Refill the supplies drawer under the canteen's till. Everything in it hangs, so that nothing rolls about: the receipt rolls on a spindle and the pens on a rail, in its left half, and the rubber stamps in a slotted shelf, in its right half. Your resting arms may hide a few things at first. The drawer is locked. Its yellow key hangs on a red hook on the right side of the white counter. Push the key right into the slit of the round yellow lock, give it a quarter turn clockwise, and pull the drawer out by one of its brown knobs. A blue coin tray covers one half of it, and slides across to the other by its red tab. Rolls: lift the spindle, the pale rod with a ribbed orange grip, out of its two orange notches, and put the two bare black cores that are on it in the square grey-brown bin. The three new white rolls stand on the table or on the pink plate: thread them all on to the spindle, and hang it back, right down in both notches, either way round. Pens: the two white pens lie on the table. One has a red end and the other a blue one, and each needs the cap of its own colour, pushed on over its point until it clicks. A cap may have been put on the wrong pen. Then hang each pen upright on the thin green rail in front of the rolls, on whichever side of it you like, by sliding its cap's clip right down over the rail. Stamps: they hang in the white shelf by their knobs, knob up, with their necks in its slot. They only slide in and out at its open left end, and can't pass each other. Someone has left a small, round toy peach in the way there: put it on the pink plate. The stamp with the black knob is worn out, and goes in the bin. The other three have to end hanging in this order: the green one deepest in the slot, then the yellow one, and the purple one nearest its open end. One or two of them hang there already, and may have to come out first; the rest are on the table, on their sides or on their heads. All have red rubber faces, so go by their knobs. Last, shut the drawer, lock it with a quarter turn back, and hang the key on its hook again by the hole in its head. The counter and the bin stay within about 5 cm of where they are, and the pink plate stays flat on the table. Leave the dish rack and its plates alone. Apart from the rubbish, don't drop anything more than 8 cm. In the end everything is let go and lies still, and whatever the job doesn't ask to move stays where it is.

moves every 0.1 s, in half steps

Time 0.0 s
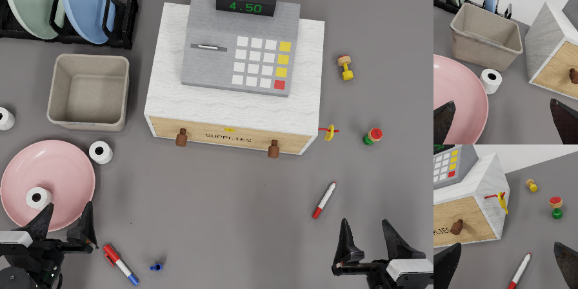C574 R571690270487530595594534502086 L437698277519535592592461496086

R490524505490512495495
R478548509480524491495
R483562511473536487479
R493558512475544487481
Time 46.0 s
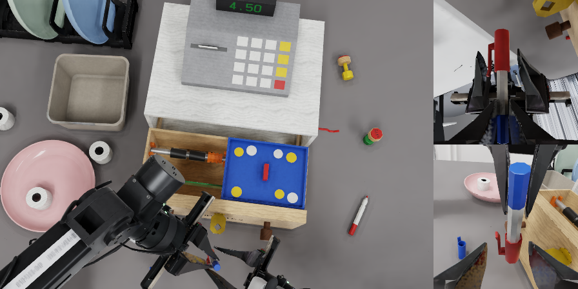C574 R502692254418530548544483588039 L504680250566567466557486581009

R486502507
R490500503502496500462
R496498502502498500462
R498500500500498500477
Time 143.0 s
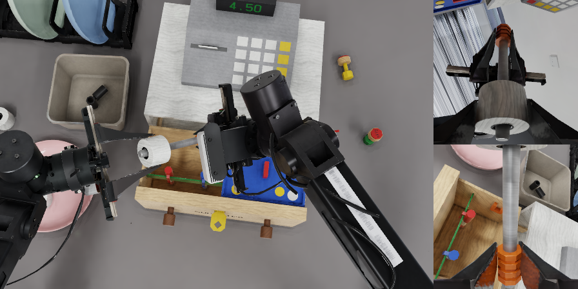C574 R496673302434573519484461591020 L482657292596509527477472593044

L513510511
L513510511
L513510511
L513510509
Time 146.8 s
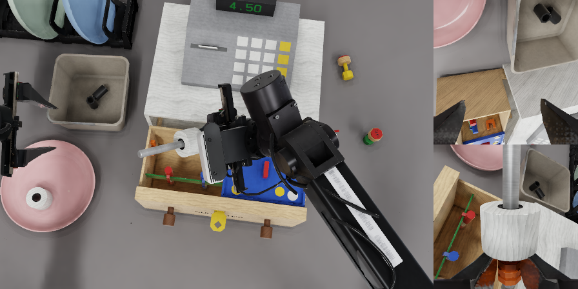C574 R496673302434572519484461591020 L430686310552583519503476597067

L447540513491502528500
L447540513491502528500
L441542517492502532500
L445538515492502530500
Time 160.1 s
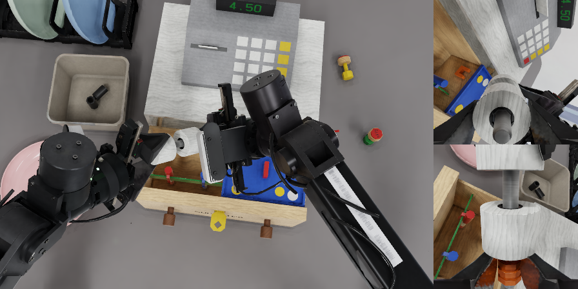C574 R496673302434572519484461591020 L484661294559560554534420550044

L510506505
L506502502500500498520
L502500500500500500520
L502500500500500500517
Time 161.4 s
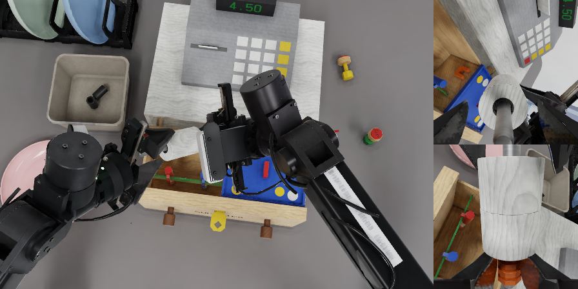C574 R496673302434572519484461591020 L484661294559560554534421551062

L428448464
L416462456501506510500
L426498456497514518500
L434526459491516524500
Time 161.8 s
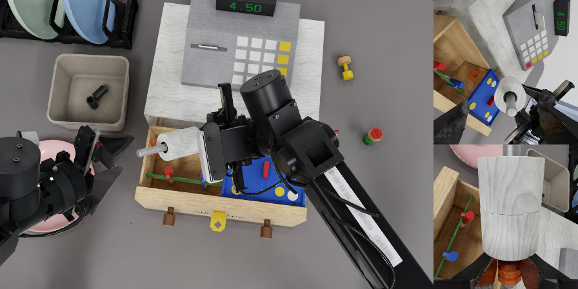C574 R496673302434572519484461591020 L469655289556563554539423550062

L436536465493516526500
L440542471495518526500
L441550475495518526500
L445554479495520526500
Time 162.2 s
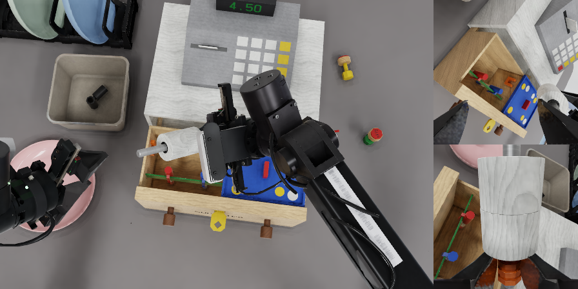C574 R496673302434572519484461591020 L457663285549573547555432549062

L447556481495520528500
L449556483495518526500
L447558485495518526505
L447560487495518528505
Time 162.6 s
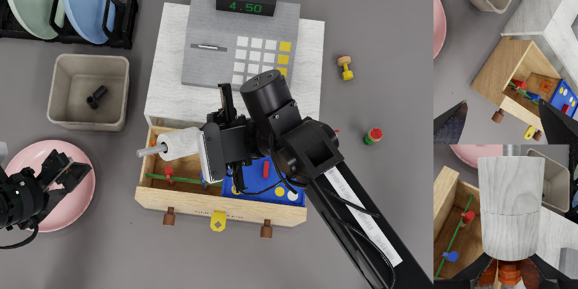C574 R496673302434572519484461591020 L446673283540582541569443545065

L447560489495518528500
L449562491495516528500
L450562493495516528500
L450560495495516526500
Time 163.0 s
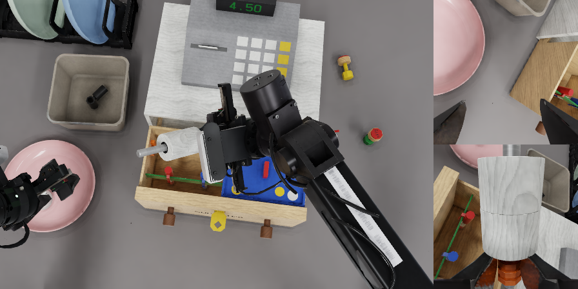C574 R496673302434572519484461591020 L437685282529589535582458540066

L450560497497516526500
L450560497497518526500
L450560497497518526500
L450560499495516528500
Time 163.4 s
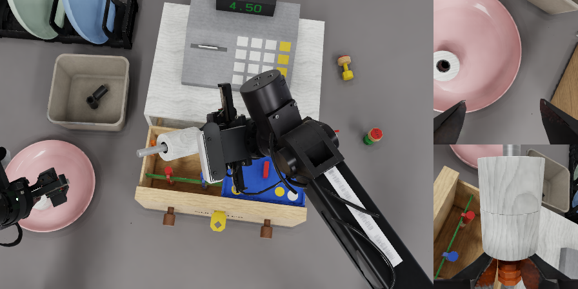C574 R496673302434572519484461591020 L427696281516594530591474533066

L450560499495516528500
L454556500497514524500
L470536500499510516500
L476528499499510514500
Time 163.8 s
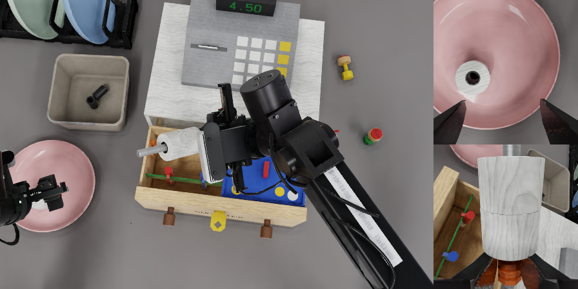C574 R496673302434572519484461591020 L420705281505596527596487527066

L476528499499510512500
L476528497497508512500
L480522497499506510500
L484518497498506508500
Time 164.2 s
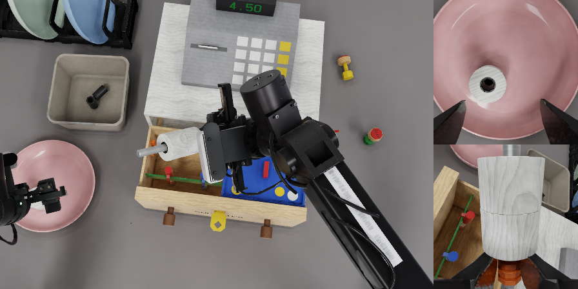C574 R496673302434572519484461591020 L416710281499597526597495523066

L488516497498504506500
L490514499
L490514497498504504500
L490514497498504504500
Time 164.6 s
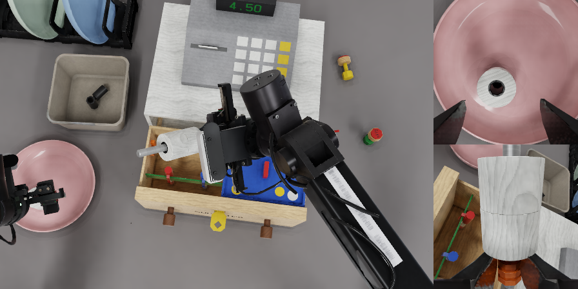C574 R496673302434572519484461591020 L413712281496597526598498521066

L492512496498504504500
L496508496
L500504496
L500504496
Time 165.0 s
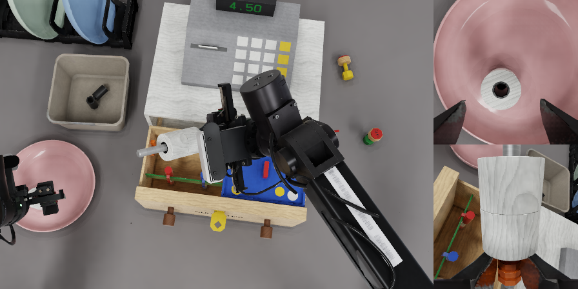C574 R496673302434572519484461591020 L412713281495597526598500520066

L500502496
hold
L502502498
L502502498
hold
L500518504
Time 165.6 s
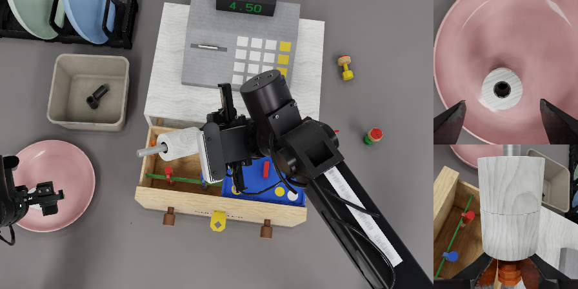C574 R496673302434572519484461591020 L412714281495597525598500520066

L500532508
L499534512
L497526514
L497522514
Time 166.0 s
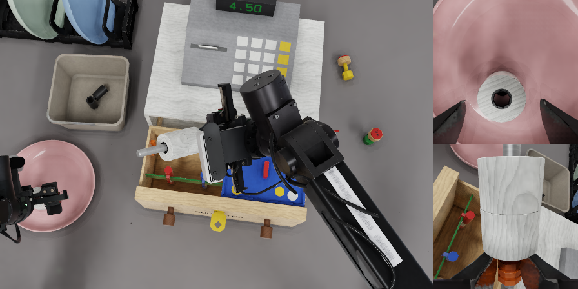C574 R496673302434572519484461591020 L412720282495597524598500520066

L499518510
L499514510
L499512510
L498514508
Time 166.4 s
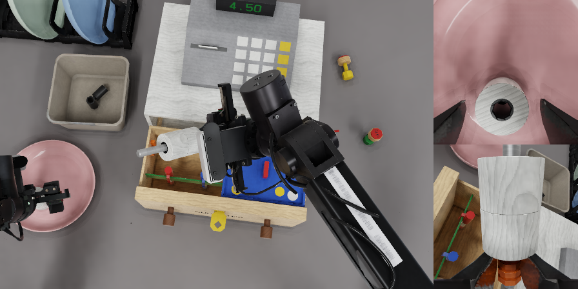C574 R496673302434572519484461591020 L412723283495597524598500520066

L498514508
L498508506
L500502506502498500460
L500500504502500500460
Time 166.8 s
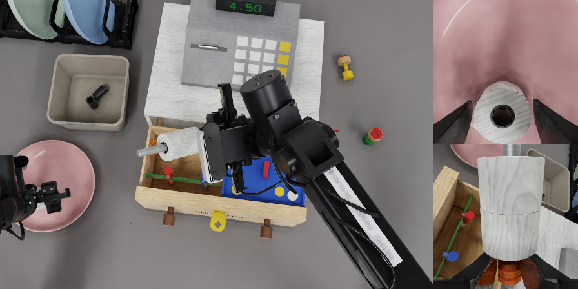C574 R496673302434572519484461591020 L411725283495597525598500520048

L500500502502500500460
L500500502502500500460
L500500502500500500460
L500500502500498500460
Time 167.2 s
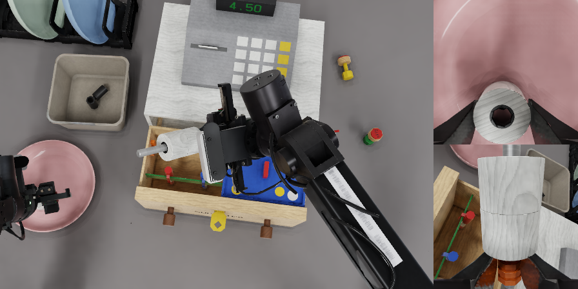C574 R496673302434572519484461591020 L411725284495597525598500520044

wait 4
L510458501502500498490
L520416501504500494490
L546396500505500488490
L566406493505500480490
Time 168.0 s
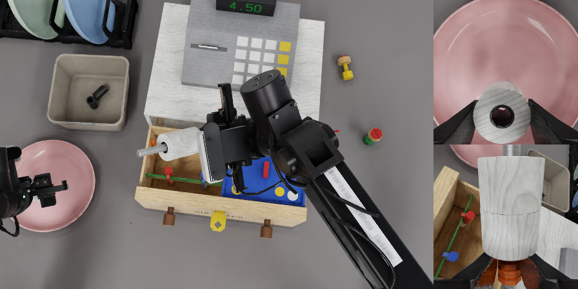C574 R496673302434572519484461591020 L417710286499596530598495519044

L576414490505498476490
L576410492507496476490
L576408494507496478490
L574408494505496478490
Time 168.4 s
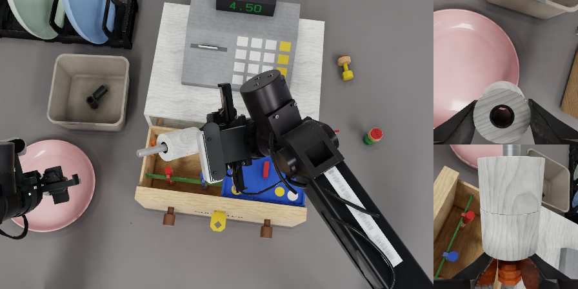C574 R496673302434572519484461591020 L431692286513593535596480519044

L572410494505496478490
L572410494507498476490
L572410494507498476490
L572408494507496478490
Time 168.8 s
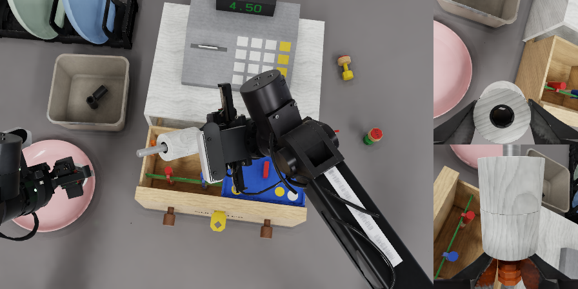C574 R496673302434572519484461591020 L446674286526588540592465518044

L570410496507496478490
L568412496507496478490
L570410498507496478490
L570408498507496478490
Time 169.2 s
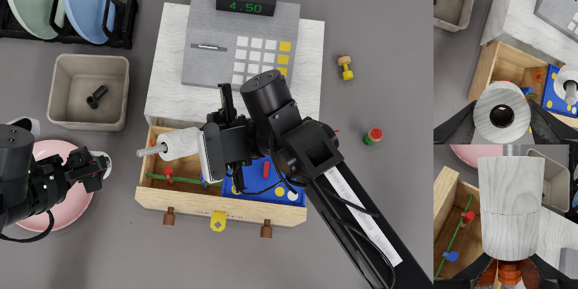C574 R496673302434572519484461591020 L460657286538581546586451516044

L554440501503496486490
L534474504502496492490
L520494505
L514492507502498498490
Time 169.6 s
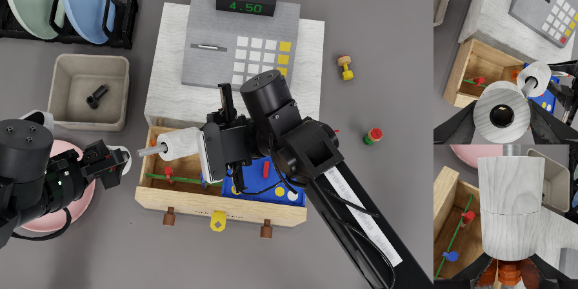C574 R496673302434572519484461591020 L467651287542578546583446516044

L512488507
L512490507504498498490
L512490507
L510490507504498498490
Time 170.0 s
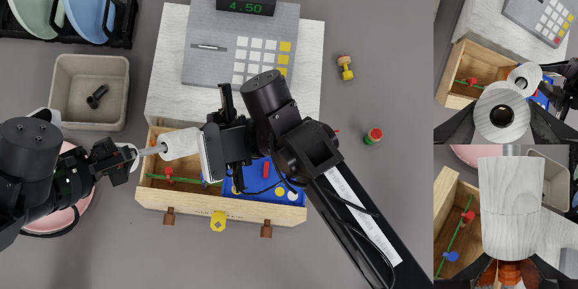C574 R496673302434572519484461591020 L470650287543577547582444516044

L508492508
L504494506
L500494506
L498496504
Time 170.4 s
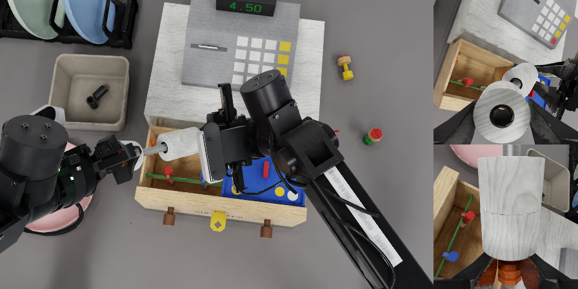C574 R496673302434572519484461591020 L472649288544577547581444516044

L496496502
L496496502
L496496502
L496498502
hold
